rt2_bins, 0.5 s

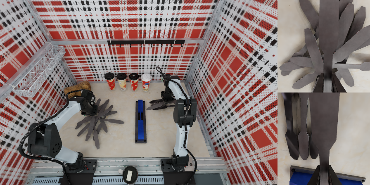R 407 -279 115, -2 0 -100, -96 -27 2, 14. L 325 267 109, 28 0 -96, -1 -100 0, 14. Camera -131 -67 883, 64 0 -76, -1 -100 -1

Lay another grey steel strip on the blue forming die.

0 149 106 114 130 129 112 255 128 96 135 128 128 127 255
